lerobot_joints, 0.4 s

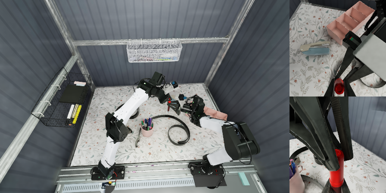R joints 11 87 38 39 -50 -10, 365 -110 208, 49 86 -10, 87 -49 4, 14. L joints -40 123 132 -58 26 27, 364 -104 265, 16 -71 -69, -97 -22 1, 14. Camera -121 69 871, 64 -1 -76, -4 -100 -2
{"right_j1.pos": 10.8, "right_j2.pos": 86.9, "right_j3.pos": 38.3, "right_j4.pos": 39.2, "right_j5.pos": -50.0, "right_j6.pos": -9.5, "right_grip.pos": 14, "left_j1.pos": -39.8, "left_j2.pos": 123.3, "left_j3.pos": 131.7, "left_j4.pos": -58.5, "left_j5.pos": 25.7, "left_j6.pos": 26.6, "left_grip.pos": 15}

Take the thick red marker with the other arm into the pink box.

{"right_j1.pos": 10.7, "right_j2.pos": 86.7, "right_j3.pos": 38.0, "right_j4.pos": 39.7, "right_j5.pos": -50.3, "right_j6.pos": -9.6, "right_grip.pos": 8, "left_j1.pos": -40.0, "left_j2.pos": 123.1, "left_j3.pos": 131.4, "left_j4.pos": -58.1, "left_j5.pos": 25.3, "left_j6.pos": 26.2, "left_grip.pos": 36}
